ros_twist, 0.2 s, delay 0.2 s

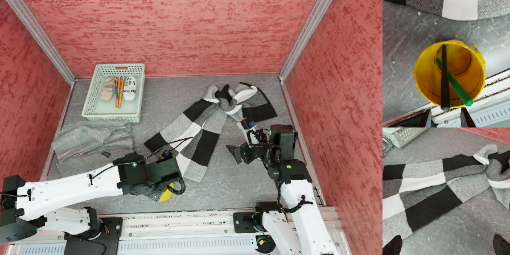R 253 -227 192, 67 46 -58, 57 -82 -1, 93. L 111 78 161, 21 2 -98, -52 -85 -13, 30. Camera -83 -43 868, 51 -2 -86, -4 -100 0

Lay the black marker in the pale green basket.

right_twist: {linear: {x: 0.000, y: 0.000, z: 0.000}, angular: {x: 0.00, y: 0.00, z: 0.00}}
right_gripper: {position: 0.093}
left_twist: {linear: {x: 0.031, y: -0.005, z: -0.115}, angular: {x: 0.13, y: 0.14, z: 0.07}}
left_gripper: {position: 0.025}
